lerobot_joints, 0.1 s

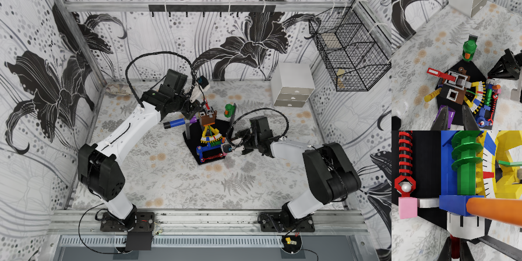R joints 20 93 41 1 -22 -87, 331 -121 56, 43 55 -72, 76 21 61, 11. L joints -30 98 91 -40 19 17, 377 33 250, 43 -57 -70, -80 -59 -1, 16. Camera -125 39 903, 52 1 -86, 0 -100 -1
{"right_j1.pos": 19.6, "right_j2.pos": 93.3, "right_j3.pos": 40.8, "right_j4.pos": 0.9, "right_j5.pos": -21.9, "right_j6.pos": -86.8, "right_grip.pos": 12, "left_j1.pos": -29.6, "left_j2.pos": 97.6, "left_j3.pos": 90.7, "left_j4.pos": -40.4, "left_j5.pos": 18.5, "left_j6.pos": 16.7, "left_grip.pos": 17}

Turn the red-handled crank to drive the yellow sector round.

{"right_j1.pos": 19.4, "right_j2.pos": 94.7, "right_j3.pos": 45.1, "right_j4.pos": 0.6, "right_j5.pos": -21.9, "right_j6.pos": -87.1, "right_grip.pos": 0, "left_j1.pos": -29.6, "left_j2.pos": 97.6, "left_j3.pos": 90.7, "left_j4.pos": -40.4, "left_j5.pos": 18.5, "left_j6.pos": 16.7, "left_grip.pos": 18}
